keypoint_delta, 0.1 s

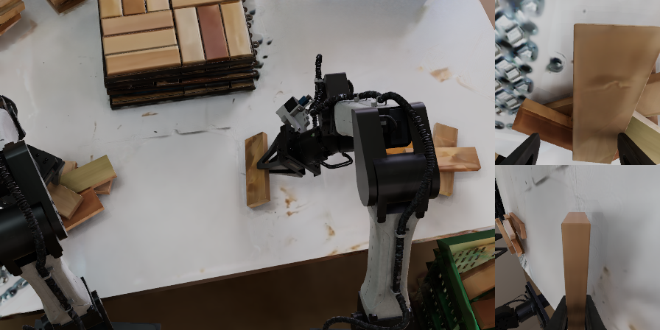R 35 1069 633, -76 64 0, 64 76 2, 15. L -364 1046 554, 7 100 4, 46 -7 89, 70. Camera 1112, 0 86 51, 100 0 0

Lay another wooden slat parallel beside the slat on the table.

R501516500511513495492490494 L498509509497494515493503518
